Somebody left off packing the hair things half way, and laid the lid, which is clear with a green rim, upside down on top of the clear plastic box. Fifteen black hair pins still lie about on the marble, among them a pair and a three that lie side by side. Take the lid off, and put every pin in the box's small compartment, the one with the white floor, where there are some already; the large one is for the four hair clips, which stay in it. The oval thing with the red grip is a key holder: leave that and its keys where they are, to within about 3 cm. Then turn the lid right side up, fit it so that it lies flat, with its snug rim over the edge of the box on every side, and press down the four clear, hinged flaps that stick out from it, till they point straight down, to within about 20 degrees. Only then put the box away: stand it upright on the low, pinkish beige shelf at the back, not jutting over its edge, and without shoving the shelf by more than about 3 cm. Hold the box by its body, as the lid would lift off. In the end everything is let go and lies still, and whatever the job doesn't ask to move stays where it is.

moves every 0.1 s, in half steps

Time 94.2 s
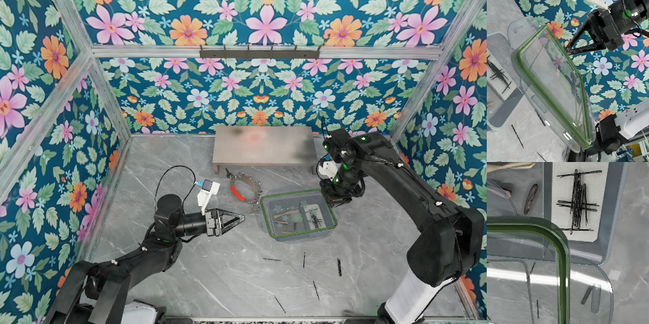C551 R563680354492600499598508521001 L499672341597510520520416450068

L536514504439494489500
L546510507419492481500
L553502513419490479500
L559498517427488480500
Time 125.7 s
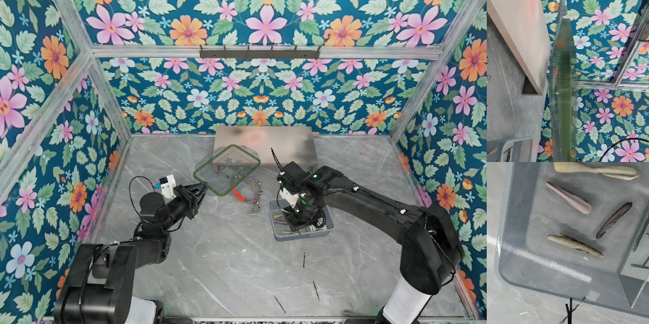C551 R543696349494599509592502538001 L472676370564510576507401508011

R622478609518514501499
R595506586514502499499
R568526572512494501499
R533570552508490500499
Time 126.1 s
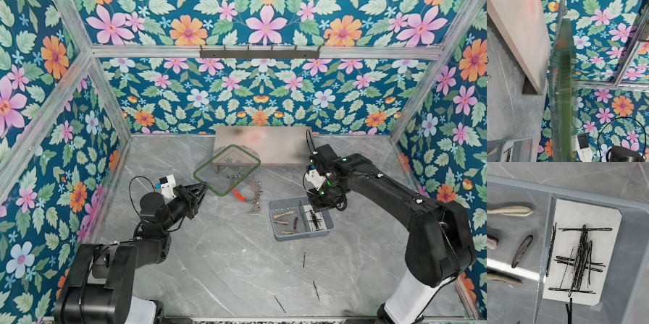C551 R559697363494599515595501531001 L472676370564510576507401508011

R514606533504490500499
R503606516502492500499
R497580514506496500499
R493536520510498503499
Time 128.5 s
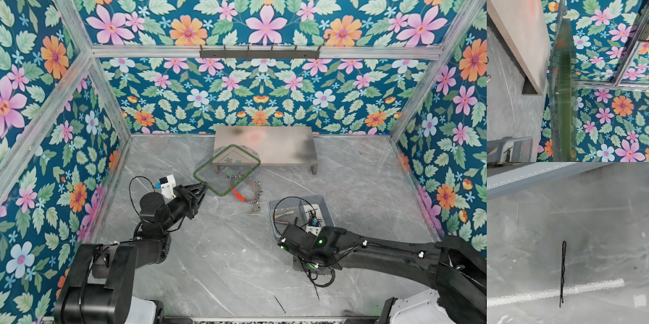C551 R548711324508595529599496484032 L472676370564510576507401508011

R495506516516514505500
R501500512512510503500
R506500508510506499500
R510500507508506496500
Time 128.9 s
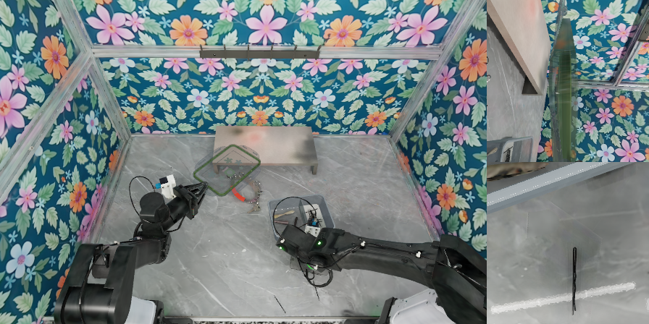C551 R546712326507595531598499481032 L472676370564510576507401508011

R510500507508504496500
R510500505506504496500
R506500502
hold
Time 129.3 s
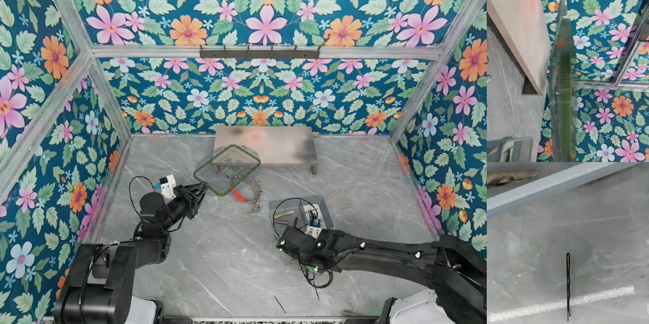C551 R547712326509594534598498479032 L472676370564510576507401508011

hold
hold
hold
R500510504
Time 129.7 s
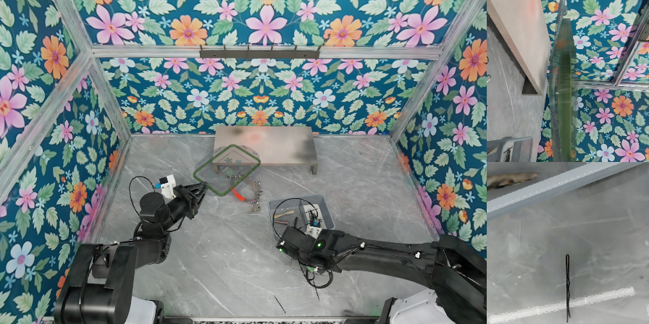C551 R548712326509594534598498479032 L472676370564510576507401508011

R499520510
R499540518
R499558524
R499554522
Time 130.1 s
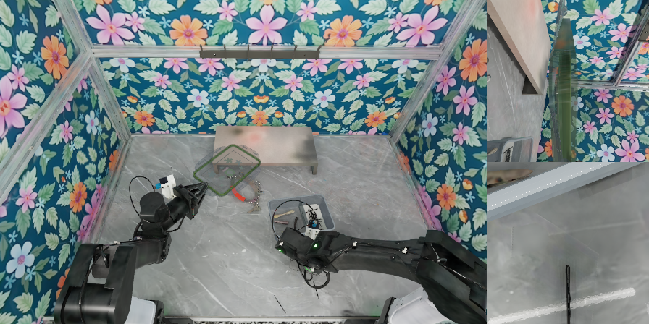C551 R548718328510594533598497478032 L472676370564510576507401508011

R497540518
R491518516502494504500
R491508512502496504500
R496506508
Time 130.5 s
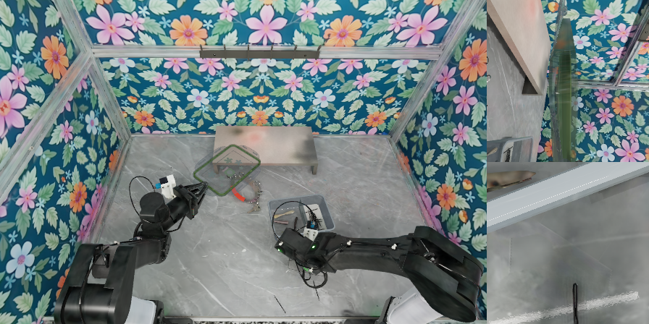C551 R547721329508593535598499479032 L472676370564510576507401508011

R502506504
R504506502
R504506502
R502506500
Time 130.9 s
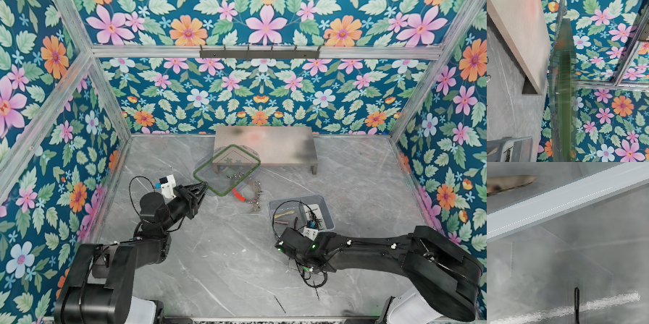C551 R547721330508593535598499479032 L472676370564510576507401508011

R502506500
R502506498
R502504498
R502506496
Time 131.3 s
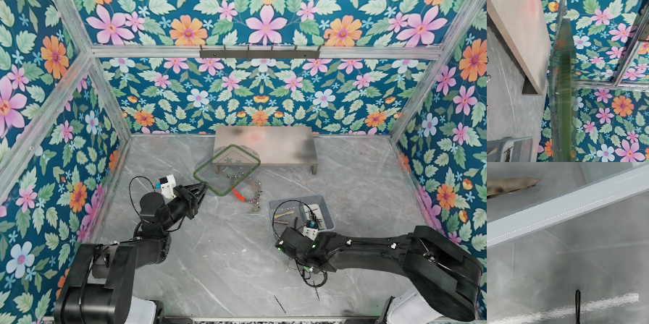C551 R547721330508593535598499480032 L472676370564510576507401508011

R502506496496500500467
R502504496496500500467
R504504492496500498488
R505504490494500498500
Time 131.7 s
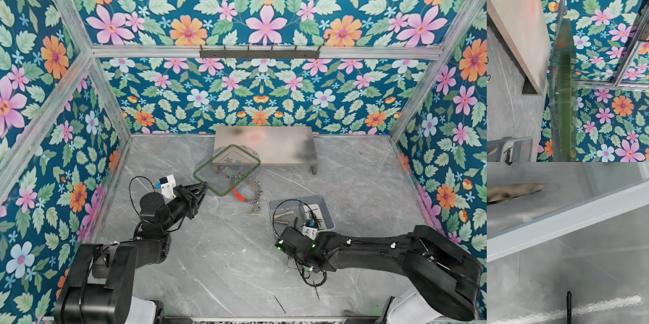C551 R547721331507593536598500480001 L472676370564510576507401508011

R507504490494500498500
R505504490494500498500
R505490486494500498500
R503476482494500498500
R501434478492496498500
R495392480492494502500
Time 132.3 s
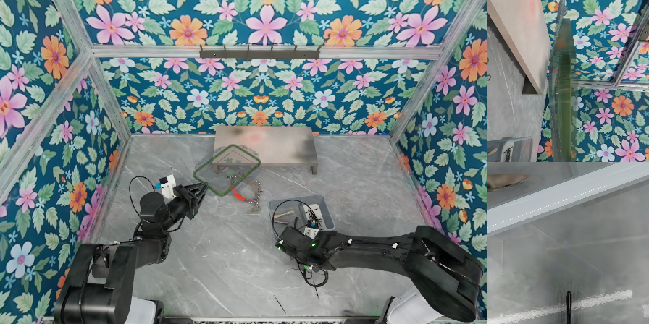C551 R548718329510594533598496480001 L472676370564510576507401508011

R486356501492490506500
R485344515492486508500
R499382512490488501500
R512418503490490497500
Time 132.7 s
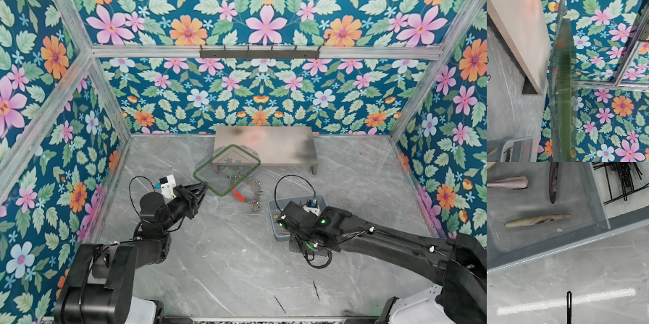C551 R545699334505595532599500484001 L472676370564510576507401508011

R513456489490492497500
R507468488494494500500
R498474492
R494472498502496506500
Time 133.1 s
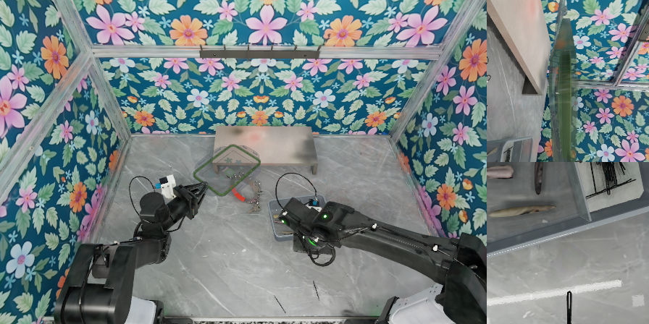C551 R547697332509596528599495486001 L472676370564510576507401508011

R490472501504498508500
R488472501504498508500
R490474501504500508500
R494480502504500506500
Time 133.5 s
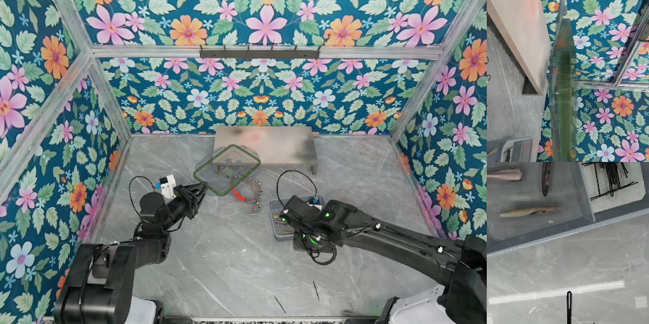C551 R546694332506596529599498487001 L472676370564510576507401508011

R498490500
hold
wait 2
R505500514
R512500529498498500500
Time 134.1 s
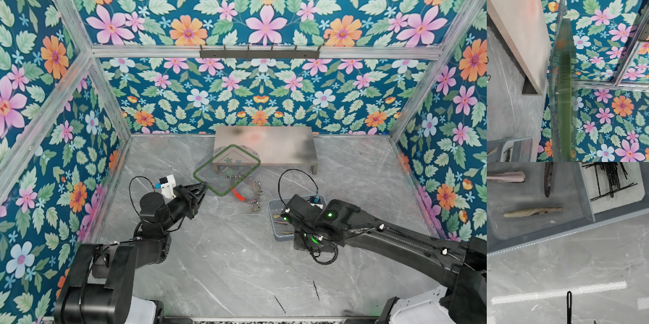C551 R547693333505596529599499487001 L472676370564510576507401508011

R528498568494494502500
R542500601490490501500
R549508623488484499500
R549516629484478499500
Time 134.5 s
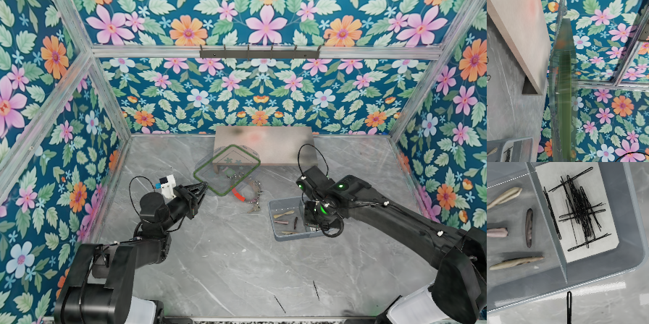C551 R556692350505597525599499484001 L472676370564510576507401508011

R534540606488476499500
R523560583492478500500
R509594547494480500500
R496616532498484502500
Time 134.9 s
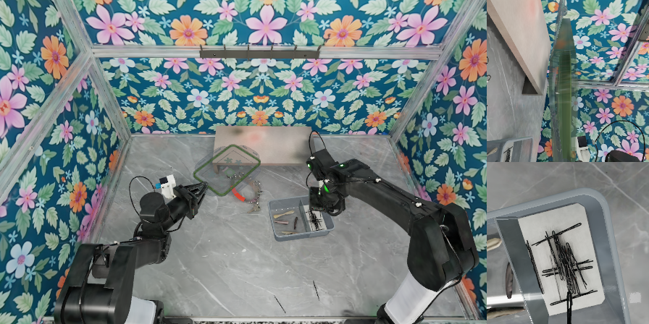C551 R561700362504598521600498490001 L472676370564510576507401508011

R493610520500490502500
R495594514500494502500
R493556516
R495534514
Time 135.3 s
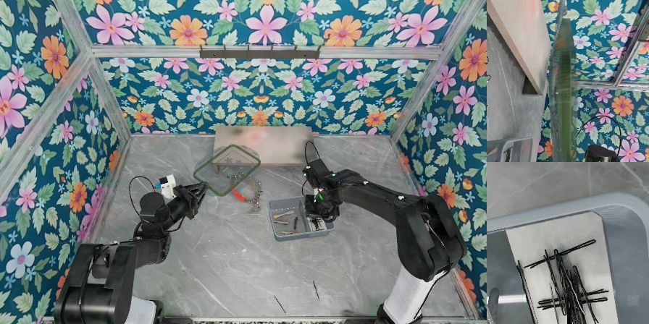C551 R560710364503598521600499494001 L472676370564510576507401508011

R498526506502498502514
R502526500498500500514
R502512494496500500510
R504496492
